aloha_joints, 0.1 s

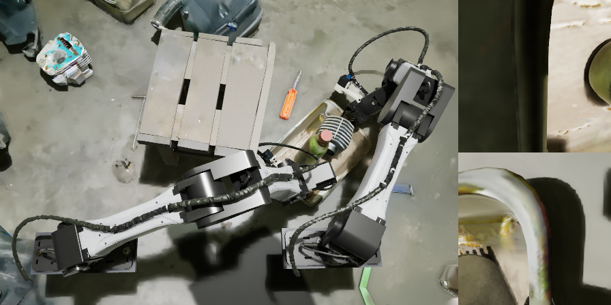R joints -30 179 131 -63 -22 -67, 388 -411 27, -10 48 -87, 52 -72 -46, 8. L joints -73 162 106 -19 -8 -109, 176 -228 57, 20 -20 -96, 58 -77 28, 7. Camera -13 -9 1036, 28 -4 -96, -2 -100 4
[-1.270, 2.831, 1.850, -0.335, -0.133, -1.898, 0.07, -0.520, 3.121, 2.286, -1.095, -0.377, -1.161, 0.08]

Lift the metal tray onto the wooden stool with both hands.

[-1.264, 2.795, 1.844, -0.359, -0.122, -1.884, 0.00, -0.522, 3.087, 2.285, -1.129, -0.376, -1.163, 0.01]
